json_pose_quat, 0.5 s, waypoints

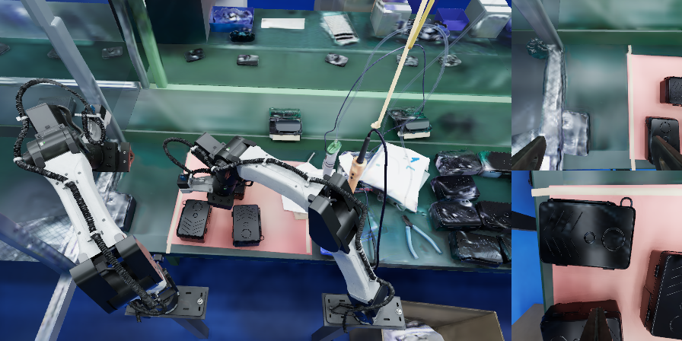R 240 147 114, -3 29 -96, 100 -1 -4, 0. L 279 395 266, 61 -1 -80, -1 -100 1, 94. Camera -164 23 891, 56 2 -83, 5 -100 1
{"right": {"position": [0.240, 0.147, 0.114], "rotation": [0.117, -0.703, -0.695, -0.092], "gripper": 0.000}, "left": {"position": [0.279, 0.395, 0.266], "rotation": [0.005, 0.948, -0.002, 0.319], "gripper": 0.094}}

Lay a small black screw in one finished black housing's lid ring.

{"right": {"position": [0.206, -0.058, 0.104], "rotation": [0.046, -0.719, -0.692, -0.051]}}
